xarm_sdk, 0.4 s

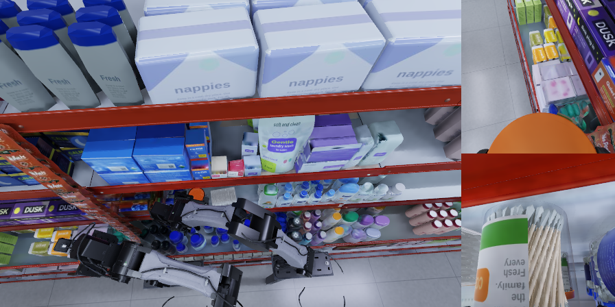R 269 147 70, 73 -16 -66, 26 97 5, 83. L 58 443 213, 21 77 -61, 97 -25 3, 68. Camera -84 11 980, 51 -1 -86, -6 -100 -2
right.set_servo_cartesian([269.2, 147.3, 70.1, 176.0, 48.3, 162.1])
right.set_gripper_position(768)
left.set_servo_cartesian([58.1, 442.8, 213.0, 177.3, -52.7, 77.9])
left.set_gripper_position(627)

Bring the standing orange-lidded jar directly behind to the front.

right.set_servo_cartesian([233.1, 147.1, 94.1, 176.5, 47.8, 161.1])
left.set_servo_cartesian([58.0, 442.7, 213.0, 177.3, -52.7, 77.9])
left.set_gripper_position(588)
